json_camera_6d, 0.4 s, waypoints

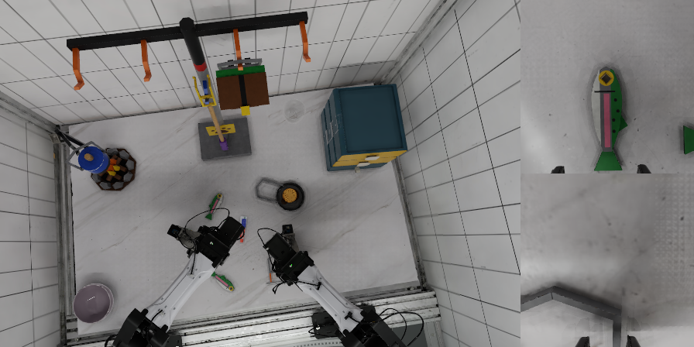R 93 283 1108, -1 19 98, 99 -11 3, 24. L -194 207 1076, -43 -2 90, 43 -88 19, 41. Camera 1164, 0 -19 -98
{"right": {"position": [0.093, 0.283, 1.108], "rotation": [-0.111, -0.976, 0.189, 0.994, -0.107, 0.032], "gripper": 0.024}, "left": {"position": [-0.194, 0.207, 1.076], "rotation": [-0.792, -0.472, -0.387, 0.434, -0.881, 0.188], "gripper": 0.041}}

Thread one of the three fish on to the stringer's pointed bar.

{"right": {"position": [0.097, 0.287, 1.116], "rotation": [-0.119, -0.972, 0.201, 0.993, -0.117, 0.021], "gripper": 0.024}, "left": {"position": [-0.193, 0.207, 1.077], "rotation": [-0.790, -0.472, -0.391, 0.434, -0.881, 0.188], "gripper": 0.043}}
